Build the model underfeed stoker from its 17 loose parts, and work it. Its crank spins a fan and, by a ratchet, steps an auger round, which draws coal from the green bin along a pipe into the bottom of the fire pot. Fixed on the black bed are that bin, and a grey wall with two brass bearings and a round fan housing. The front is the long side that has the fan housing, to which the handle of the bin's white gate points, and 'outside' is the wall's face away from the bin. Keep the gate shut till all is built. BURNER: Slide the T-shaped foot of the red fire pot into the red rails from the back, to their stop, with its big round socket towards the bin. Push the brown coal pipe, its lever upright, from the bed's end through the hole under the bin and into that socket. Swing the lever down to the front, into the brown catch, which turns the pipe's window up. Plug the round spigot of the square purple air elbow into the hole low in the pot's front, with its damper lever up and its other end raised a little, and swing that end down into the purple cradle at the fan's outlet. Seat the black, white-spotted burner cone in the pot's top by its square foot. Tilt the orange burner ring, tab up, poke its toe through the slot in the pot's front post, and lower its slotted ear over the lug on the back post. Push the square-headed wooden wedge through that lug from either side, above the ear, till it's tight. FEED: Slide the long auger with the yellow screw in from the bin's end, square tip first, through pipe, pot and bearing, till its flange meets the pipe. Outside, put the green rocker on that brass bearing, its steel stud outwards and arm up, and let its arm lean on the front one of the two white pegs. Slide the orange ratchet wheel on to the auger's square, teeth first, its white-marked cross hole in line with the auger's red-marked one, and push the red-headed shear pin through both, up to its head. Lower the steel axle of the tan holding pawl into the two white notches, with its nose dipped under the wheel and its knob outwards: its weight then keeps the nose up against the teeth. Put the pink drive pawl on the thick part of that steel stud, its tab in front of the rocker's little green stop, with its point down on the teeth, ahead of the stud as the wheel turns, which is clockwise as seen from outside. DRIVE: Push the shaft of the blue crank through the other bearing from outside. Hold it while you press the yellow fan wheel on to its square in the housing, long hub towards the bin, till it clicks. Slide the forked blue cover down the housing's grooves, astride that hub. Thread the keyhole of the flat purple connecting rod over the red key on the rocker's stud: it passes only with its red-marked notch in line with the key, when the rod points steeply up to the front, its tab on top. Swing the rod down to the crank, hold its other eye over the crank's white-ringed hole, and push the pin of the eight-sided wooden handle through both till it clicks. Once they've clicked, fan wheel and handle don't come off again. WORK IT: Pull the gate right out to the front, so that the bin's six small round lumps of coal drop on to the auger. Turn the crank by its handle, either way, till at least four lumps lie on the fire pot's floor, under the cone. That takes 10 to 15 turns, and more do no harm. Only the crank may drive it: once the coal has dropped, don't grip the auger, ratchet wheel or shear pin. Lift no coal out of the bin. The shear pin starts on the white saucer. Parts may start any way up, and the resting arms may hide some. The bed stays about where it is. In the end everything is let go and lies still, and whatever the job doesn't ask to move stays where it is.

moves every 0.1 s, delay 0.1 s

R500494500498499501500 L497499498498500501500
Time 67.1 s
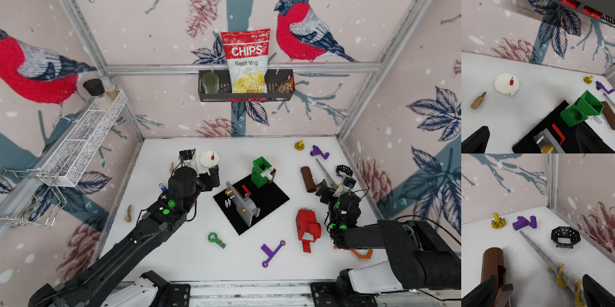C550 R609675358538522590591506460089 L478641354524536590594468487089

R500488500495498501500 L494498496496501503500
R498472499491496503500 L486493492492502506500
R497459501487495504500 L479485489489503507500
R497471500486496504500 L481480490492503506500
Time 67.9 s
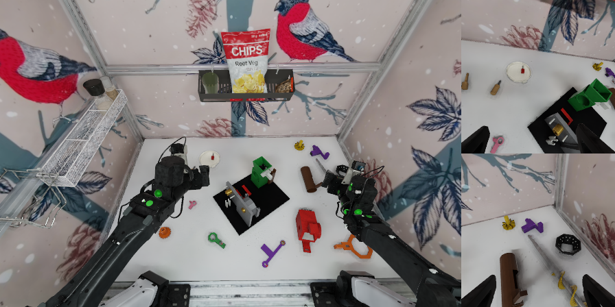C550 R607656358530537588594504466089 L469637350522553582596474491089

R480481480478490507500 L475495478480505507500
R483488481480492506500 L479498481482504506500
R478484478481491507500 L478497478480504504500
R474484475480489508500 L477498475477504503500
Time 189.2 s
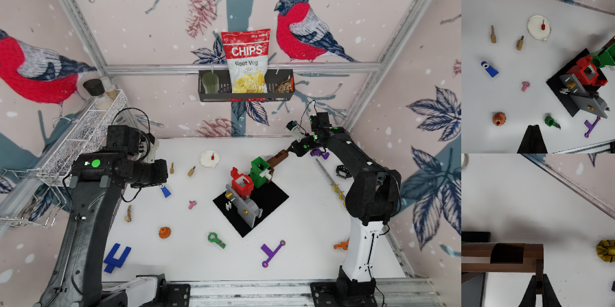C550 R568668401465580548578496562007 L450628336523584549596474500000

R501498498
R501498498
R501498498
R501497498
R501497498
R501498498
R501498498
R501497499
R501497498
R501497499
R501497499
R501497499
R501497499
R501496498
R501494498
R501495497
R501494498
R501495499
R501497500
R501497500
R501497500
R501497500
R501496500
R501496500
R501497500
R501497500
R501497500
R501497500
R501497500
R501497500
R500497500
R500497500
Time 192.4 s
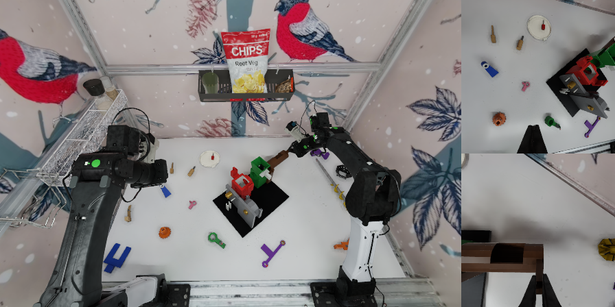C550 R568668401465581548578497562007 L450628336523584549596474500000

R500496500
R500496500
R500495501
R499495501
R500494501
R500494501
R500494501
R499491502503500500493
R499489502504500500493
R500489502503500500493
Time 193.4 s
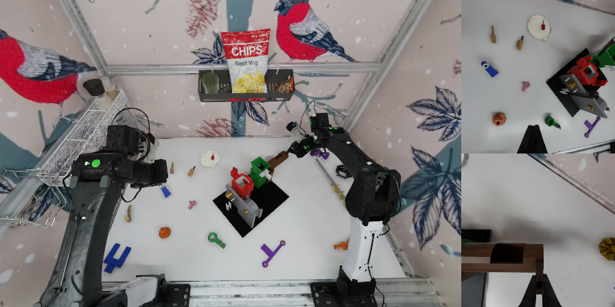C550 R568669400465581547578497562007 L450628336523584549596474500000

R501489502503501500493
R501493501
R501496500501500500493
R501496500
R500495501
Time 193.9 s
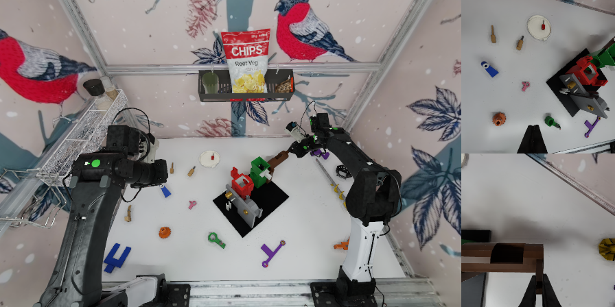C550 R568668400465581548578497562007 L450628336523584549596474500000

R500495501
R500495501
R500495501
R500495501
R500495501
R500495501
R500495501
R500495501
R500496501
R500497500
hold
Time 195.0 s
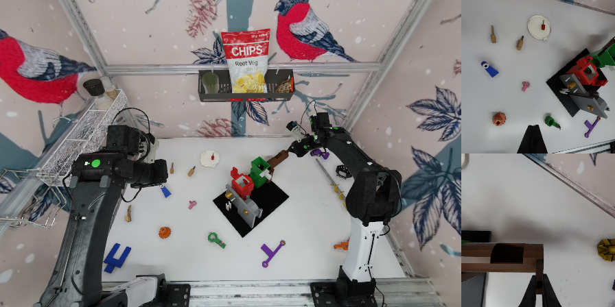C550 R568668401465580548578496562007 L450628336523584549596474500000

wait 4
R499499498
R497499497
R494499495
R492500492
R492503492
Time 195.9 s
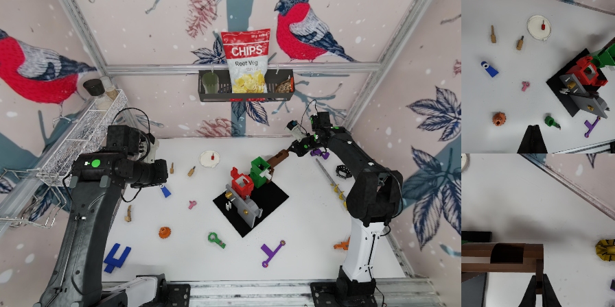C550 R568666400465580549578496562007 L450628336523584549596474500000

R491505493
R491506495
R491507495
R493506496
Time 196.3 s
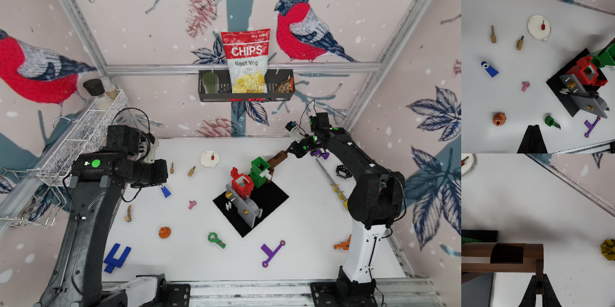C550 R565666398464580548578497563007 L450628336523584549596474500000

R494505497
R496504498
R497504499
R498505500
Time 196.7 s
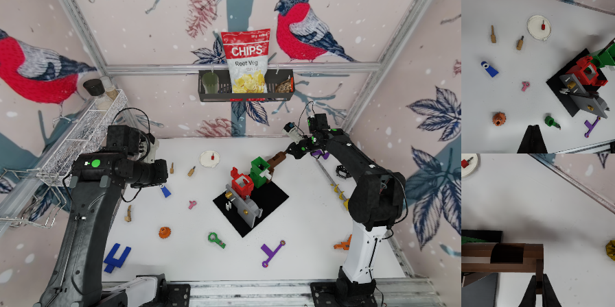C550 R563666397464580548577497563007 L450628336523584549596474500000

R499506500
R499506500
R499506500
R500506500
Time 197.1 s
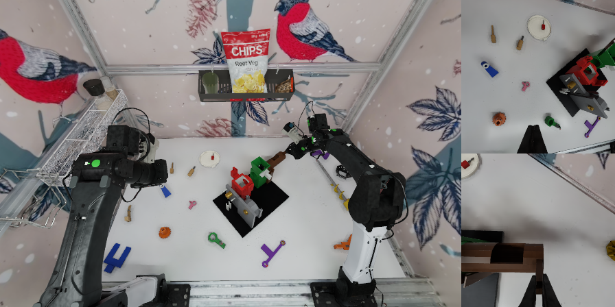C550 R563666396463580548577497563007 L450628336523584549596474500000

R500506500
R499506500
R499506501
R500505501
R500506501
R500505501
R500506501
R499506501
R500506501
R500506501
R500506501
R500506500
R499509501500503497493
R499511501500503497493
R499510501500503497493
R500507501500502498493
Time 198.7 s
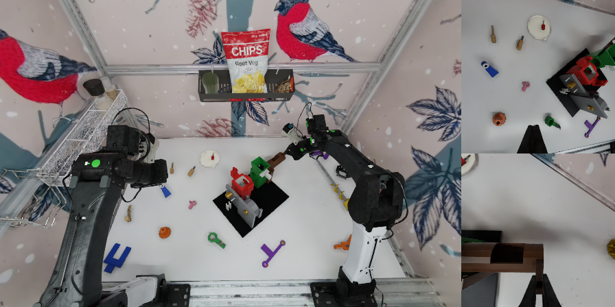C550 R563667396465581548578497562007 L450628336523584549596474500000

R501504501
R501500501
R501497501501500500493
R501497501
R501497501
R501497501
R501497501
R501497501
R500497501
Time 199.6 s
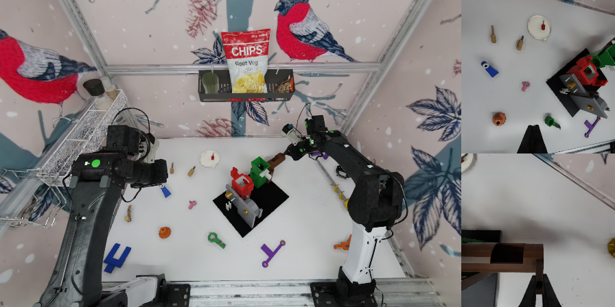C550 R563668396466581548578496562007 L450628336523584549596474500000

hold
hold
hold
hold
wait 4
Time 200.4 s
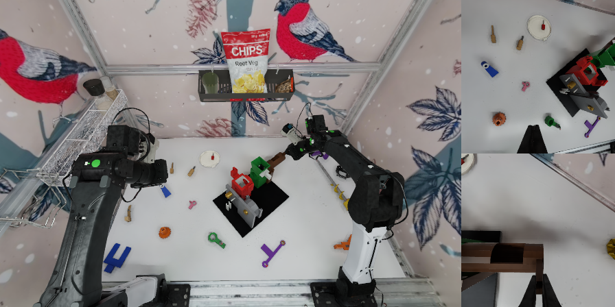C550 R563667396466580549578496562007 L450628336523584549596474500000

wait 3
R500501499
R499501498
R497500497
R496500496
R495501495
R493504494
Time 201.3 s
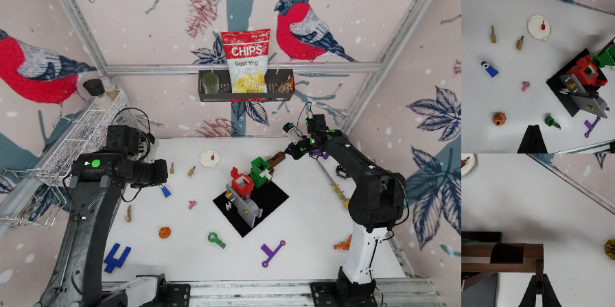C550 R563666397466580550578495562007 L450628336523584549596474500000

R492506493
R492509492
R493510493
R493511493
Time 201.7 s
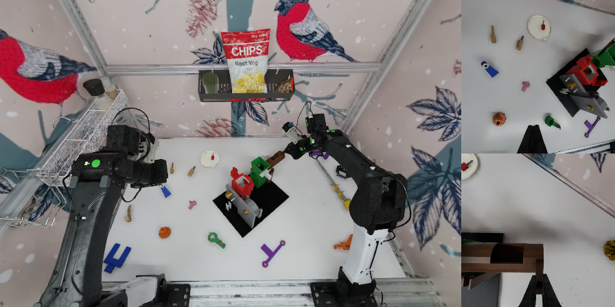C550 R562664396466579550579495562007 L450628336523584549596474500000

R493511493
R493511494
R493511494497500500493
R493511494497499500493
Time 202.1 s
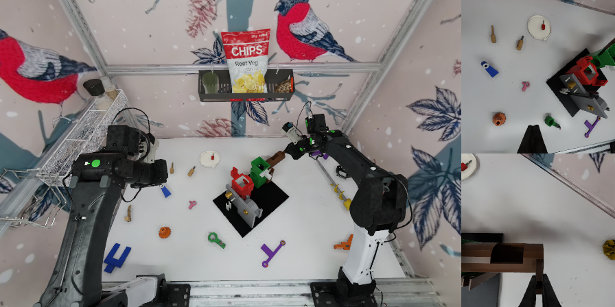C550 R562664396467579551579494561007 L450628336523584549596474500000

R493511494497499500493
R493511494497499500493
R493511494497499500493
R493511494497499500493
R493511494497499500493
R493511494497499500493
R493510494497499501493
R494509494497499501493
R494507494497499501493
R494505494497498501493
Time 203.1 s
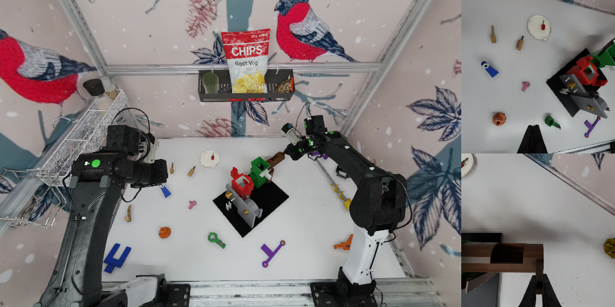C550 R562666396468580551580494560007 L450628336523584549596474500000

R494504494498498501493
R494504494498498501493
R494504494498498501493
R494503495498498501493
R494503495498498501493
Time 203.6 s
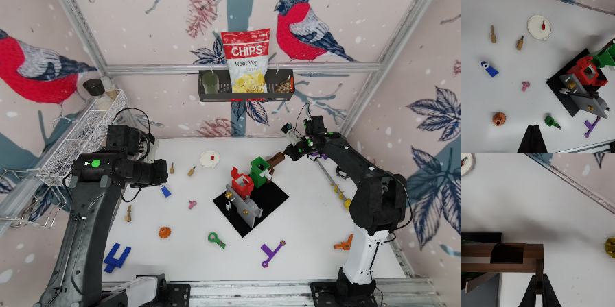C550 R562666395468580551580493560007 L450628336523584549596474500000

R494503495498498501493
R494503495498498501493
R494503495498498501493
R494503495498498501493
R495503495498498501493
R495503495498498501493
R495503495498498501493
R495503495498498501493
R495503496498498501493
R495503496498498501493
R495503496497498501493
R495503496497498501493
R495503496498498501493
R495503496498498501493
R495503496497498502493
R495503496497498502493
R495503496497498501493
R495503496498498501493
R495502496498498501493
R497503497497498501493
R499503499497498501493
R501503500498498501493
R503503502498498501493
R503503502498498501493
R502503502498497501493
R502503502498498502493
R504502504
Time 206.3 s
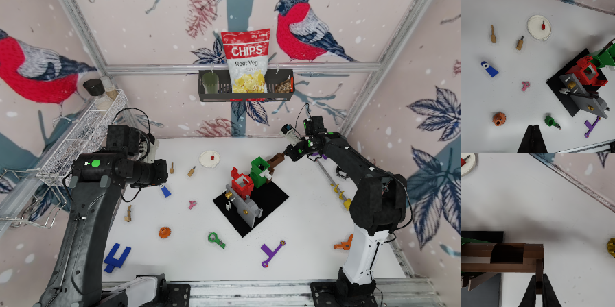C550 R561666394467580550579494561007 L450628336523584549596474500000

R505501506
R505502506
R505502506
R505502506
R505501506
R505502506
R505501506
R505501505
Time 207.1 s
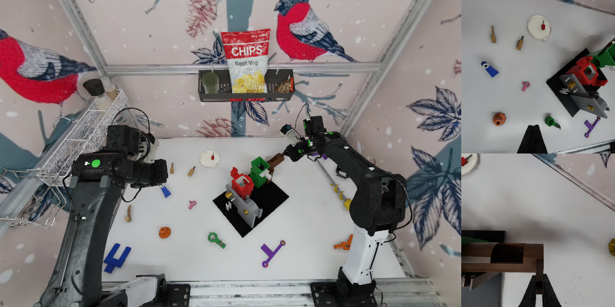C550 R561666394467580549578494562007 L450628336523584549596474500000

R505502505
R507502507
R509503510498500501493
R510503510
R510503509
R511502508
R509500507
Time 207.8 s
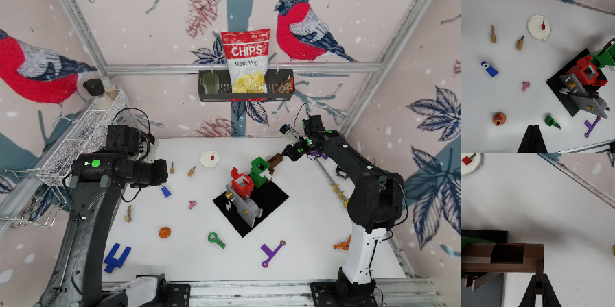C550 R560667395465581547577497564007 L450628336523584549596474500000

R507500505
R507499504502502500493
R509500504
R509500504
R510498506502503499493
R512497507502503498493
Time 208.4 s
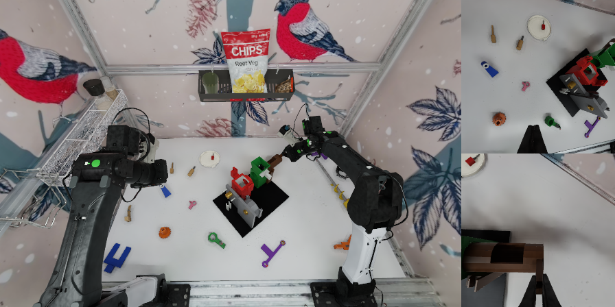C550 R559668394463581546577499564007 L450628336523584549596474500000

R512497507502503498493
R512497507502503498493
R512497507502503498493
R512497507502503498493
R512497507502503498493
R512497506502503498493
R510497506502503498493
R509497506502503498493
R509497506502503498493
R509497506502503498493
R509497506502503498493
R509497506502503498493
R509497506502503498493
R508498505502502498493
R506498504
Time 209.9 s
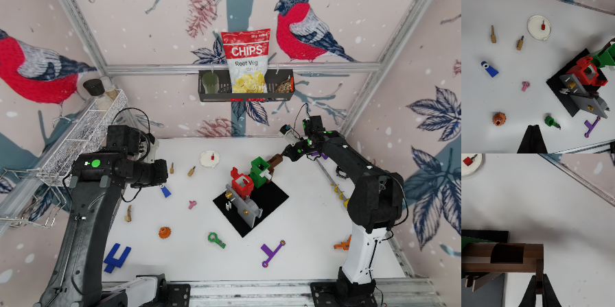C550 R560667395465581547578497563007 L450628336523584549596474500000

R502499502
hold
hold
R498500501
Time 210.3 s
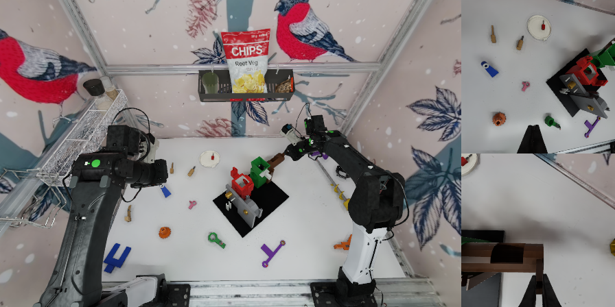C550 R562667395466581548578496562007 L450628336523584549596474500000

R498500501
R498500501
R498500501
R498500501
R498500501
R498500501
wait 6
R500500501
R500500500
hold
hold
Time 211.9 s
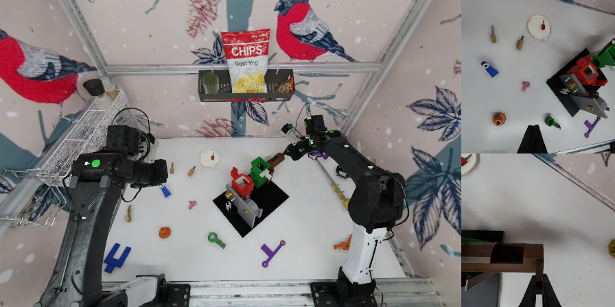C550 R562667396466581548578496562007 L450628336523584549596474500000

hold
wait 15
R500499499500501500493
R500499498
hold
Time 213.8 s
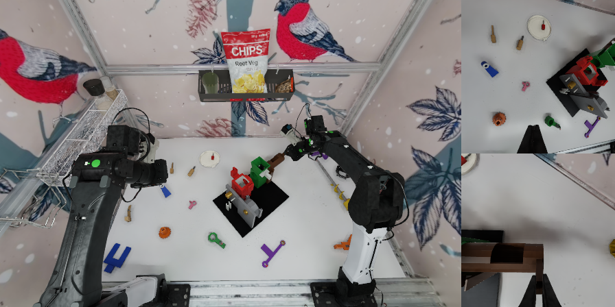C550 R562667395466581548578496562007 L450628336523584549596474500000

hold
hold
hold
hold
hold
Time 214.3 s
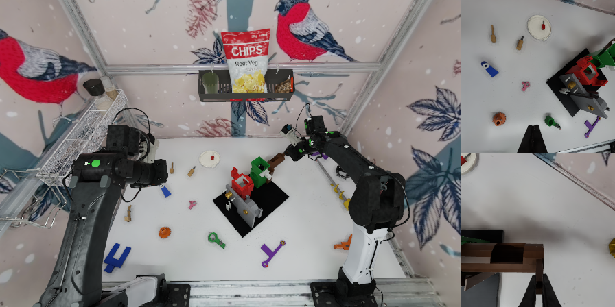C550 R562667395466581549578495562007 L450628336523584549596474500000

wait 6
R498500499
R498500499
R496500498499501500493
R495500497
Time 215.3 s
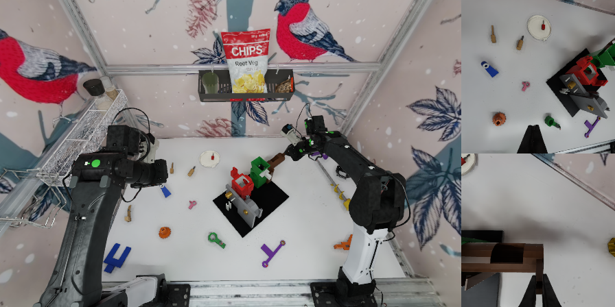C550 R562667395466581549579496561007 L450628336523584549596474500000

R494500496
R494501496
R495501497
R496500498
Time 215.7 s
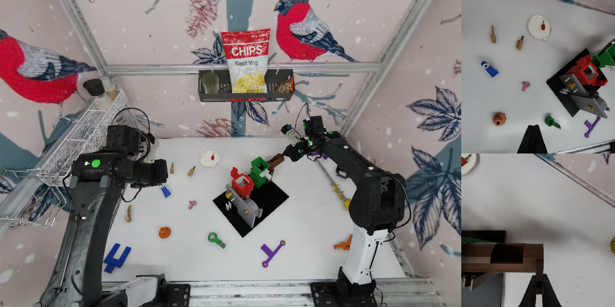C550 R560667394467581548579496561007 L450628336523584549596474500000

R497500499
hold
hold
R498500500
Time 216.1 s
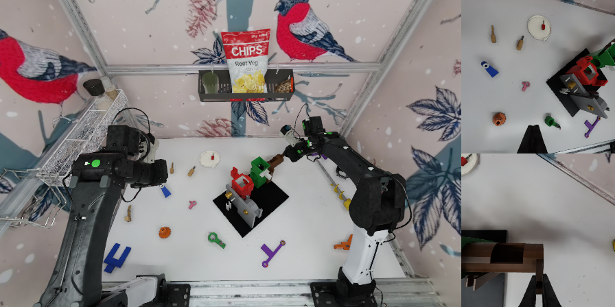C550 R560667394467581548580496560007 L450628336523584549596474500000

hold
hold
hold
hold
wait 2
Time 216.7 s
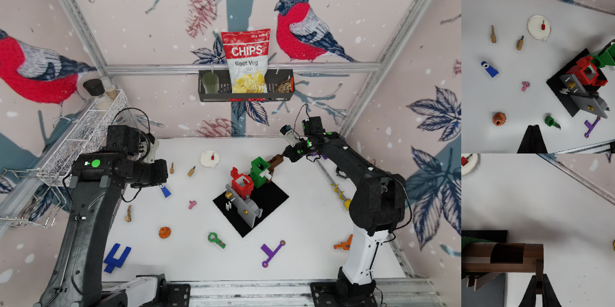C550 R560667393467581548579496561007 L450628336523584549596474500000

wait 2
R497499499
R495500497
R490500493
R487500491
R486500489
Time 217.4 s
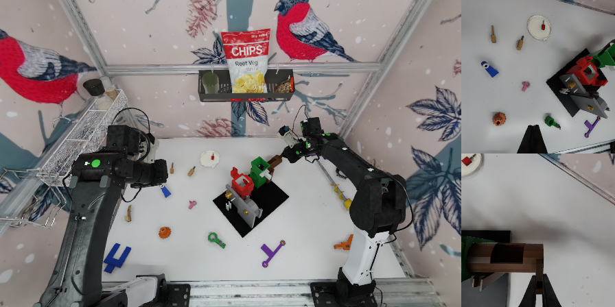C550 R557667391466581548579496562007 L450628336523584549596474500000

R486501489
R486501489
R487501489
R487501489
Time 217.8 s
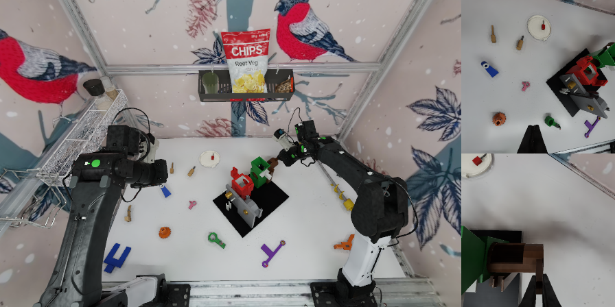C550 R552667388466581548578496562007 L450628336523584549596474500000

R487501489
R486501489
R487501489
R491501493
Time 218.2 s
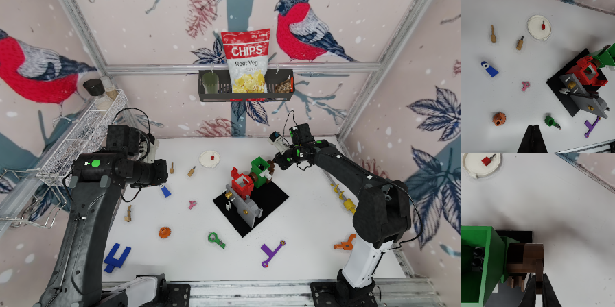C550 R547667384466581548578495562007 L450628336523584549596474500000

R494501495
R495501496
R495501495
R494501495
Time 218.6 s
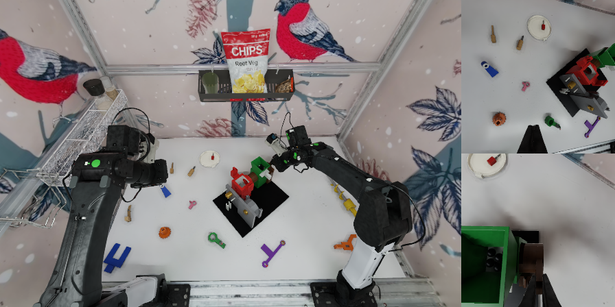C550 R544667381467581548578495562007 L450628336523584549596474500000

R496501497
R497501497499501501493
R495501496
R495501496
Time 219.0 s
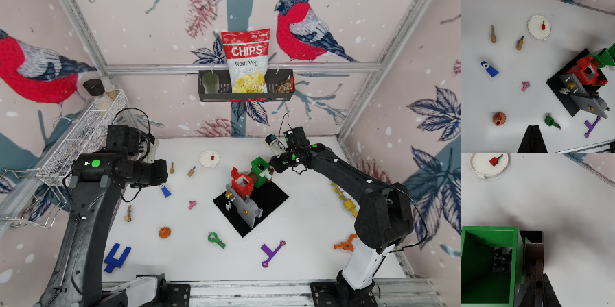C550 R543667380467581549579495561007 L450628336523584549596474500000

R496501496
R496501497
R495501497
R495501497
R496501497
R496501497
R495501497
R495501497
R496501497
R496501497
R495501497
R496501497
R496501497
R495501497
R496501497
R496501497
R496501497
R496501497
R495501496
R495501496
R495501496
R494501496499500502493
R494501496
R494501496
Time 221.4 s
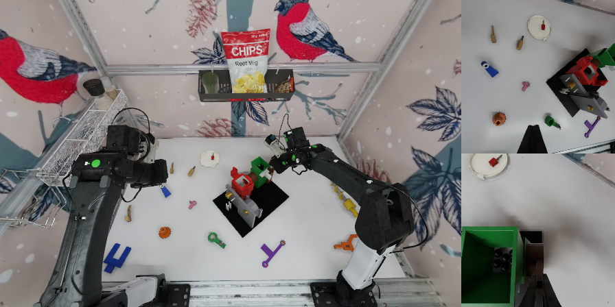C550 R543667380467580549579495561007 L450628336523584549596474500000

R494501496
R494501496
R494501496
R494501496
R495501496
R495501497
R495501497
R495501497
R495501497
R495501497
R495501497
R494500496
R494500496
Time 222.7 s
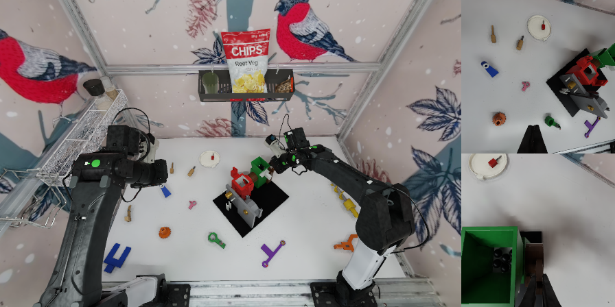C550 R543667380467580550580495560007 L450628336523584549596474500000

R493500495
R492501495
R492500495
R493501495
R492501495
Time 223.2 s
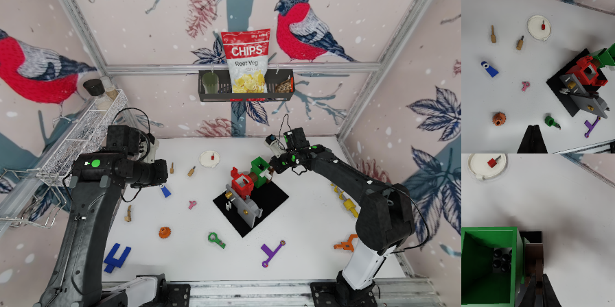C550 R543667380468580550580495559007 L450628336523584549596474500000

R492501495
R493501495
R492500495
R492500495
R492500495
R492500495
R492501495
R492501495
R492500495
R492500495
R495500496499499501493
R497500498
R500500500500500500493
R499500500500500500514
R499500500500500500508
R499500500500499500506
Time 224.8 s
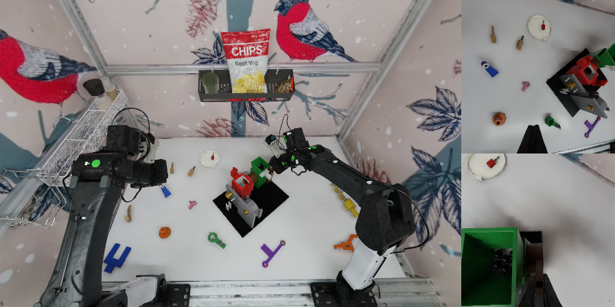C550 R542667380469580551582495558016 L450628336523584549596474500000

hold
R502501500
R502501501501497499500
R502501501501497499500
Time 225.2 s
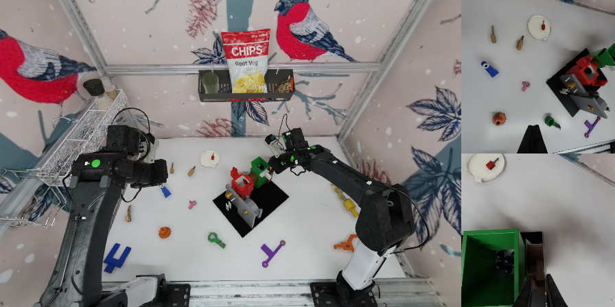C550 R542667380469580551582496557015 L450628336523584549596474500000

R502501500501497499500
R502501501501497499500
R502501501501497499500
R502501501501497499500
R502501501501497499500
R502501501501497499500
R502501501501496499500
R502501501501496499500
R502502501501497499500
R502501501501497499500
R502501501501497499500
R502501501501497499500
R502501501501497499500
R503499499500497499500
R504496497501497499500
R508489493501497499500
R511483488500497498500
R514478487499497497500
R516476487498497496500
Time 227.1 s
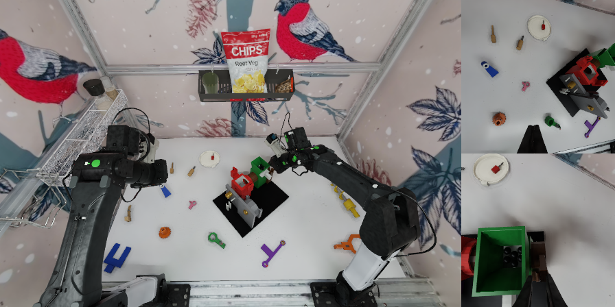C550 R542663377467579551582497557015 L450628336523584549596474500000

R513477498495498493500
R510476510493499490500
R502489523489499487493
R500515526483499483493
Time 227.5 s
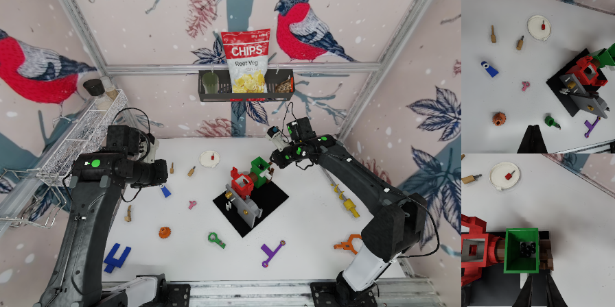C550 R539647377464580549580498561012 L450628336523584549596474500000

R507536518480500481500
R515546509480501481500
R522540503484501482500
R522532505488501484500
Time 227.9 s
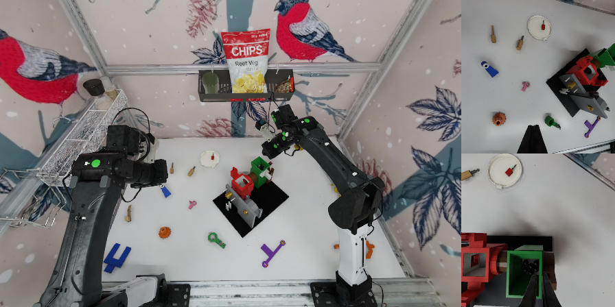C550 R534653382471589536578501562007 L450628336523584549596474500000

R521529507491501486500
R520529507492501487500
R521527507493501488500
R521526507494501488492
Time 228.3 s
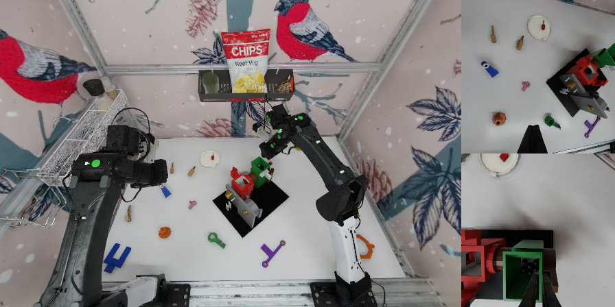C550 R533657382477593528578501562007 L450628336523584549596474500000

R521525508494501489492
R521527507494501489500
R521527507494501489500
R522526505494501489500
